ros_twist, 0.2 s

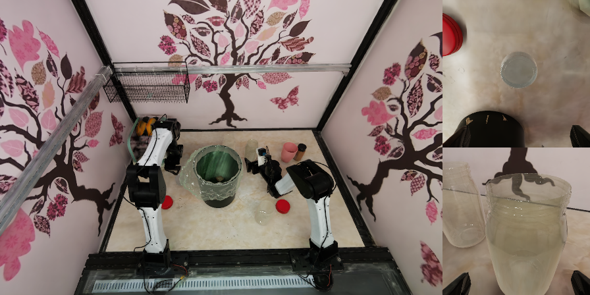R 491 -117 57, 92 34 -18, 35 -94 0, 90. L 390 277 141, -1 0 -100, 100 0 -1, 90. Camera -131 73 881, 65 -1 -76, -2 -100 0

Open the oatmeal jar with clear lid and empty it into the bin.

right_twist: {linear: {x: -0.102, y: -0.039, z: 0.094}, angular: {x: -0.07, y: 0.28, z: 0.06}}
right_gripper: {position: 0.091}
left_twist: {linear: {x: 0.000, y: 0.000, z: 0.000}, angular: {x: 0.00, y: 0.00, z: 0.00}}
left_gripper: {position: 0.091}
